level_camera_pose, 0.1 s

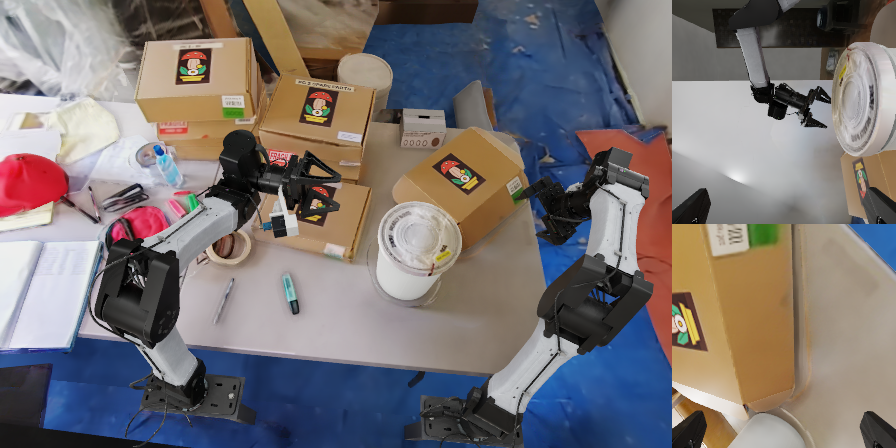R 465 760 473, -23 90 36, 50 43 -75, 94. L 5 609 427, 97 0 -24, 0 100 1, 94. Camera 916, 1 86 51, 100 -2 0
R616690368477590536550543425094 L501652357597500476500600501094

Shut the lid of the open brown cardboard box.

done
